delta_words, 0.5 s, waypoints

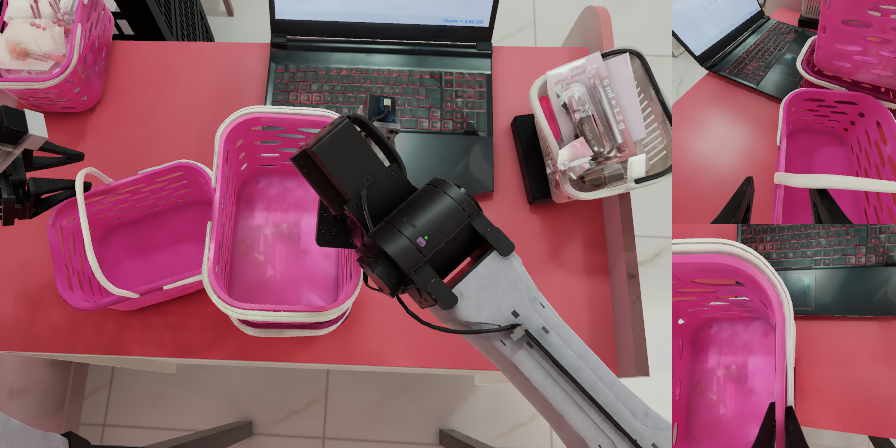R 1 608 196, -17 89 41, 98 20 -4, 7. L -348 657 260, 80 54 27, 35 -6 -93, 41. Camera 845, -3 96 28, 100 4 0

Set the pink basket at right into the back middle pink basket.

R right 8 down 2 away 4 tipaway 1 ccw 1 tipleft 2 close 7 L down 1 open 1
